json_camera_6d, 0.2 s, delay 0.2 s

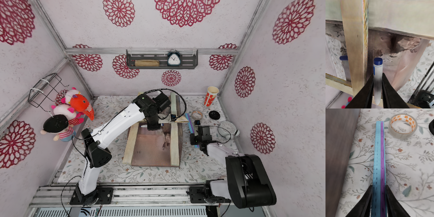R 215 190 826, -6 3 100, 100 -4 6, 28. L -41 95 694, 7 44 89, 9 89 -45, 14. Camera 796, 0 -64 -77
{"right": {"position": [0.215, 0.190, 0.826], "rotation": [-0.045, -0.999, 0.028, 0.997, -0.043, 0.059], "gripper": 0.028}, "left": {"position": [-0.041, 0.095, 0.694], "rotation": [0.993, -0.112, -0.024, 0.090, 0.890, -0.446], "gripper": 0.014}}

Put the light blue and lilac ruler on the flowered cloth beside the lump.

{"right": {"position": [0.204, 0.177, 0.851], "rotation": [-0.016, -0.992, -0.127, 1.000, -0.018, 0.013], "gripper": 0.000}, "left": {"position": [-0.041, 0.112, 0.707], "rotation": [0.996, -0.084, -0.015, 0.065, 0.862, -0.503], "gripper": 0.000}}
